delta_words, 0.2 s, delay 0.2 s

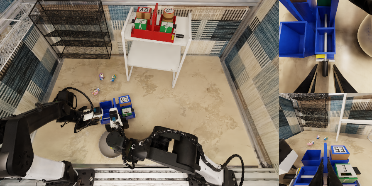R -124 647 286, -20 7 98, 98 0 20, 8. L -239 714 264, 54 83 14, 20 4 -98, 34. Camera 744, -1 86 52, 100 1 0

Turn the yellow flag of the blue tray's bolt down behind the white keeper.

R right 0 tipaway 0 close 8 L left 2 away 1 tipleft 1 close 1
